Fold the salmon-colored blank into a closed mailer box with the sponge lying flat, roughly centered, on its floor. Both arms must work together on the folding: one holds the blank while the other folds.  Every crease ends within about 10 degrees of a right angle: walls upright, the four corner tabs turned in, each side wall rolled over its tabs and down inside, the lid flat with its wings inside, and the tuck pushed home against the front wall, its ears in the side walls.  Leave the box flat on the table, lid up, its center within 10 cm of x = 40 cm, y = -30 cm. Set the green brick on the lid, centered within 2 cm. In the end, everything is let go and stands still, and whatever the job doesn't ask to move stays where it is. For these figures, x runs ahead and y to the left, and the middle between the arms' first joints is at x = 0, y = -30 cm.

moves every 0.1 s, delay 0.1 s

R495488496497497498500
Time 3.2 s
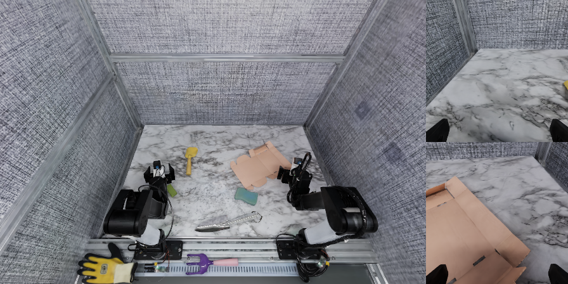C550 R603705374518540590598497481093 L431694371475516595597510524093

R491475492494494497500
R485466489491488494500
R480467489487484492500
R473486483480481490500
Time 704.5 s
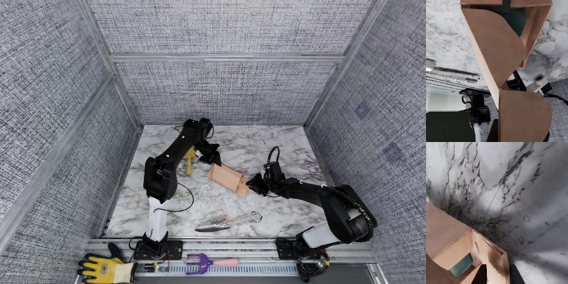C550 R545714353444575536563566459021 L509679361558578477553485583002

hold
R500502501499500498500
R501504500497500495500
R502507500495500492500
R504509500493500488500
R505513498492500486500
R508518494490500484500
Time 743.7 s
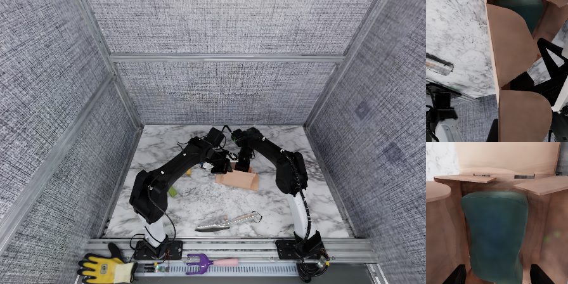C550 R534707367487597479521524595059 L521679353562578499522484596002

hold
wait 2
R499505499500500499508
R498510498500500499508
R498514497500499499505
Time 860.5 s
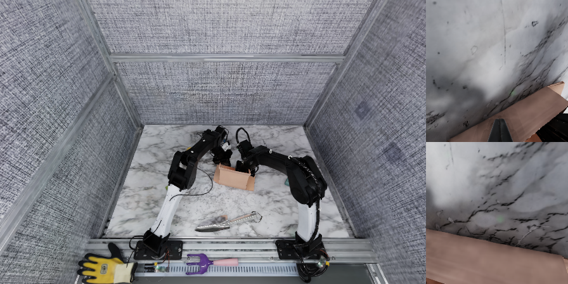C550 R536718369476597510595525482000 L524714382554583483580444480000

R507512499 L500493504
R507512499 L501495505
R506512498 L500496506
R506512498 L500498505
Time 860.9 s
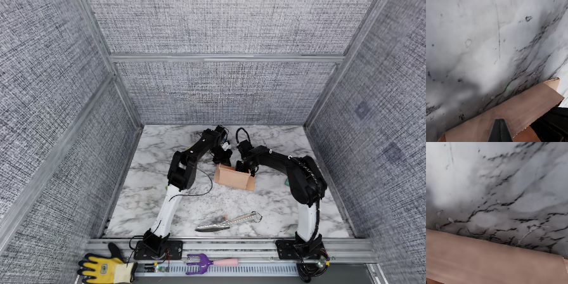C550 R536718369476597510595525482000 L524713381554582482580443481000

R506512499 L500498505
R507512499 L501498504
R507512499 L501499504
R507512499 L501500504
R506512499 L501500504
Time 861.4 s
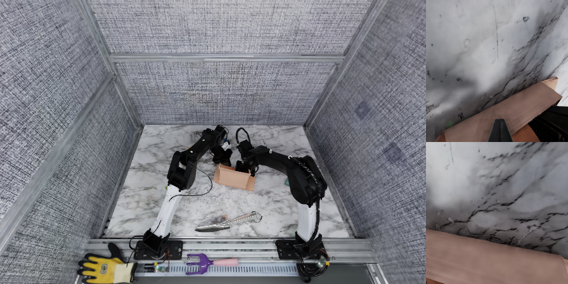C550 R536718369476597510595525482000 L524712381554582482580443480000

R506512499 L501500503
R506512499 L501500502
R507512499
R507511499
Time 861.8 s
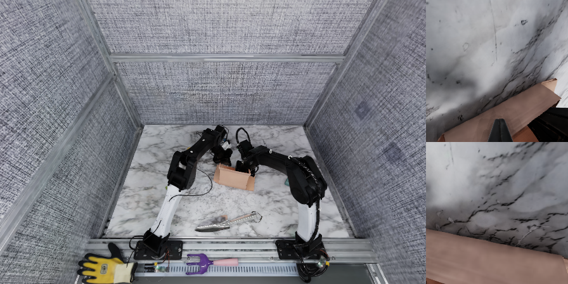C550 R536718369476597510595525482000 L525712382555582483579443480000

R507512499
R506512499
R506512498 L498497504
R506512498 L498494507
R507511499 L492486508499500499500
R507512499 L485486506
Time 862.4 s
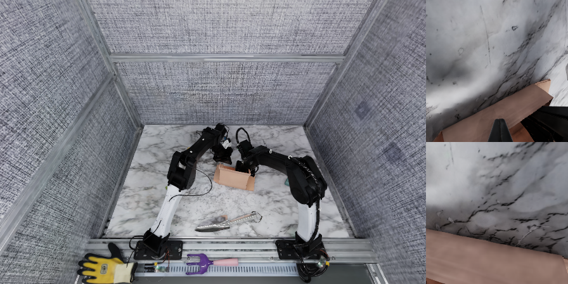C550 R536718369476597510595525482000 L526706384557581487578442477000

R507512499499500500500 L479495498494499501500
R506512498500500501500 L477500493493499501500
R506512498500499503500 L481506484493500500500
R505512498500499503500 L486503479495501499500
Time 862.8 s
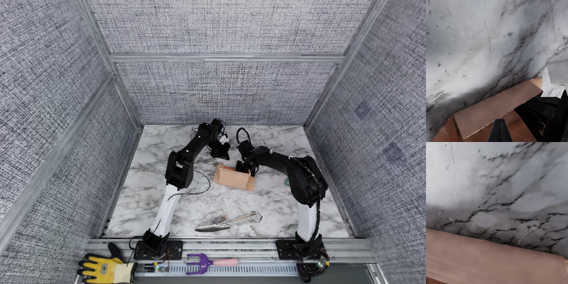C550 R536718369474596511594527482000 L520705384556581485579442481000

R505512498 L492497483498501497500
R505512497499499502500 L496494490501501496500
R506512498 L497497494502501496500
R506512498 L496502493501501497500
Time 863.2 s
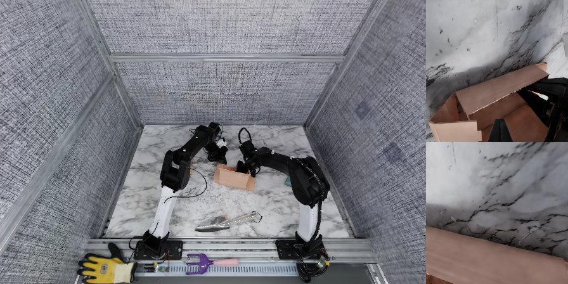C550 R536718369470595512593532482000 L518703379557581483579441482000

R506512498499499500500 L496504493
R506512498 L497503493
R506512498499499500500 L497501494
R506512498 L498500496
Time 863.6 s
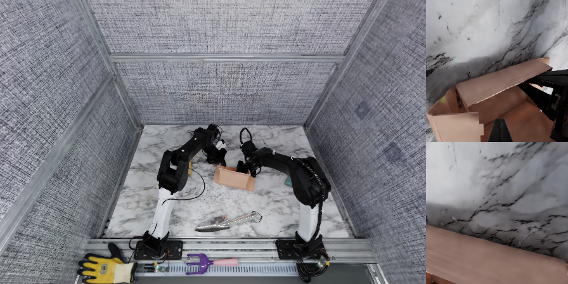C550 R536718369468594511592534482000 L516704376557580483578441482000

R507512498500499500500 L499500498
R507512498501500501500
R507512499 L499502499
R507512499 L499502498
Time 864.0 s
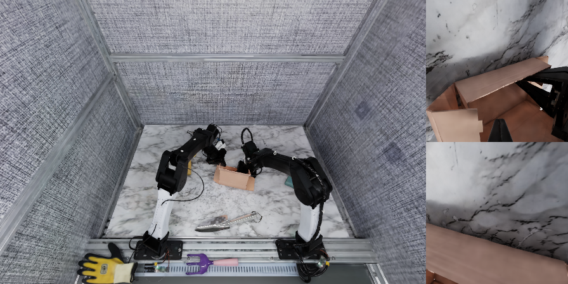C550 R536718369465593513591537482000 L516704376558580484578440481000

R508512498 L499502498
R508512498 L498502498
R508512498 L498501499
R508512498
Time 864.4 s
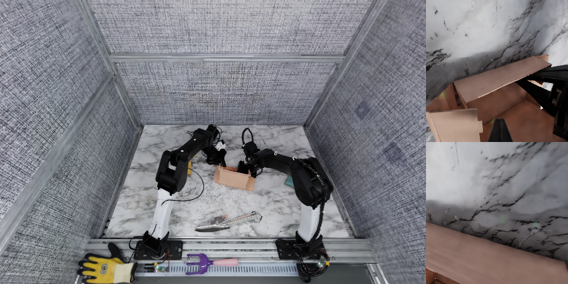C550 R536718369464593513591538482000 L516704375558580483577439481000

R508512498499500497500
R508512498499500497500
R508512499499500497500
R508512498499500497500
R508512498499499497500
R508512498499500497500
R508512498499500497500
R508512498499499497500 L501504500
R508512498499500497500 L503507501
R508512498499500497500 L502509501
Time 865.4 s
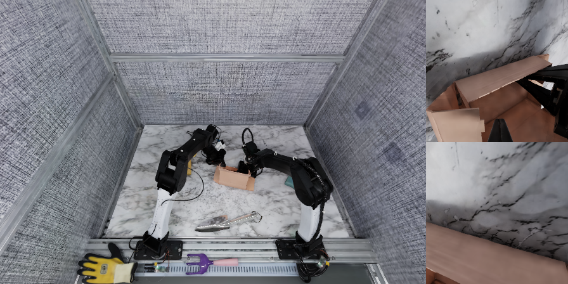C550 R536718369464593513591538482000 L516705375559579483577439481000

R508512498499500497500 L502510501
R508512498499500497500 L499510501
R508512498499500497500 L496508501
R508512498499500497500 L493506503
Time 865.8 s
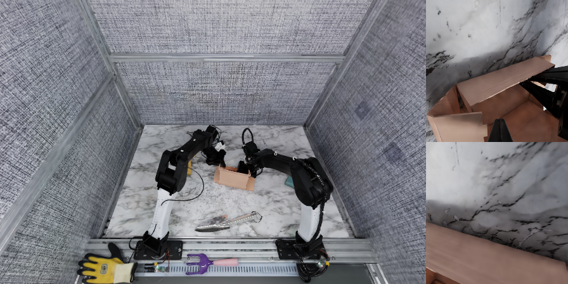C550 R536718369464592513591538482000 L516706375559579484577439481000

R508512498499500497500 L489506503
R508512498499500497500 L488506503
R508512498499500497500 L487507502
R508512498499500497500 L488507501
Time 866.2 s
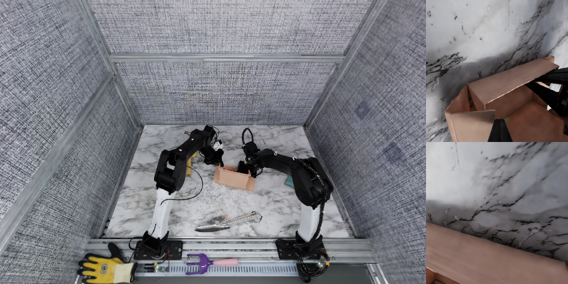C550 R536718369464592513591538482000 L512706377559579485577439481000

R508512498499500497500 L489507499
R508512498499500497500 L489509498
R508512498499500497500 L490509497497500500500
R508512498499500497500 L497505493496500497500
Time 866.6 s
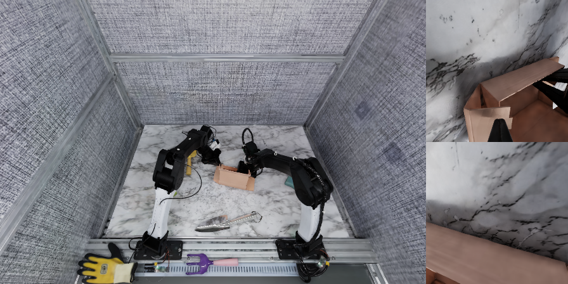C550 R536718369464592513591538482000 L509707378559579485577439481000

R508512498499500497500 L505500490496501494500
R508512498499500497500 L510496485496501489500
R508512498499500497500 L512493485497501486500
R508512498499500497500 L511493485497500486500
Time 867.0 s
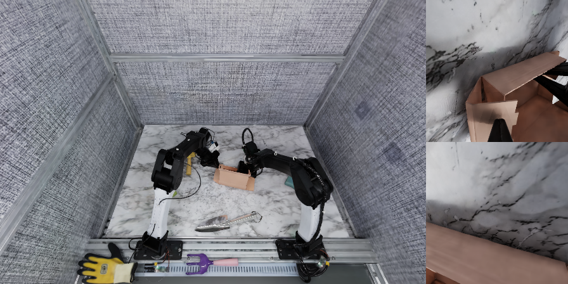C550 R536718369464592513591538482000 L509708374564574481572433484000

R508512498499500497500 L509494493499500489500
R508512498499500497500 L508497495500500492500
R508512498499500497500 L507498496500499495500
R508512498499500497500 L506500494499499496500
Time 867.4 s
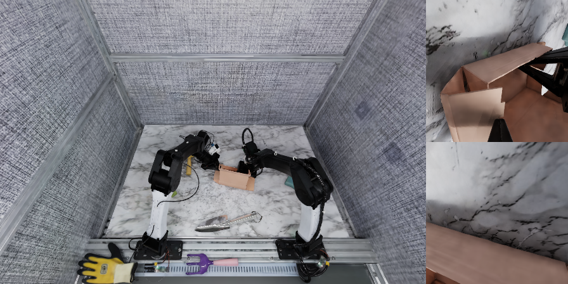C550 R536718369464592513591538482000 L511707371570568480566427484000

R508512498499500497500 L507500493499499497500
R508512498499500497500 L508500493
R508512498499500497500 L508501493
R508512498499500497500 L506500496
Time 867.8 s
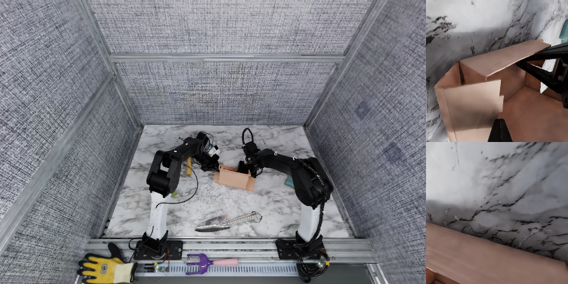C550 R536718369464592513591538482000 L511707369572567481565426485000

R508512498499500497500 L506500497
R508512498499500497500 L506500497
R508512498499500497500 L506500497
R508512498499500497500 L506501496
